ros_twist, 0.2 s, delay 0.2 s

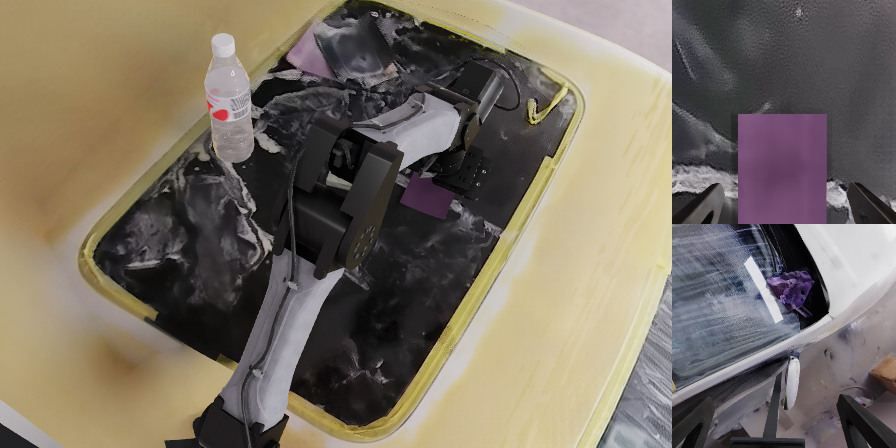R 276 -346 311, 47 2 -88, 3 -100 -1, 92. L 418 645 58, 22 39 -90, 72 -68 -12, 89. Camera 5 -6 886, 22 58 -78, 94 -35 0

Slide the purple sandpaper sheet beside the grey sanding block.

right_twist: {linear: {x: 0.000, y: 0.000, z: 0.000}, angular: {x: 0.00, y: 0.00, z: 0.00}}
right_gripper: {position: 0.092}
left_twist: {linear: {x: -0.004, y: 0.001, z: -0.018}, angular: {x: -0.02, y: 0.01, z: -0.01}}
left_gripper: {position: 0.091}
